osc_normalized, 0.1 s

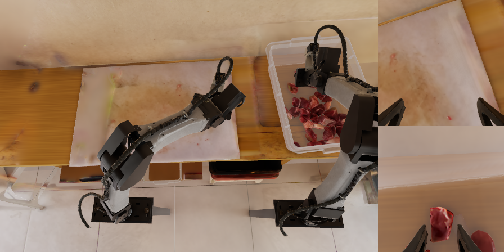R 506 -351 36, 60 1 -80, 1 -100 -1, 39. L 367 1 91, 61 3 -79, -16 -98 -15, 92. Camera -6 22 872, 34 7 -94, 2 -100 -7

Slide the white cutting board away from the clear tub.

[0.000, 0.000, 0.016, 0.000, 0.000, 0.000, 0.16, 0.017, -0.095, -0.075, 0.008, -0.021, -0.033, -0.99]
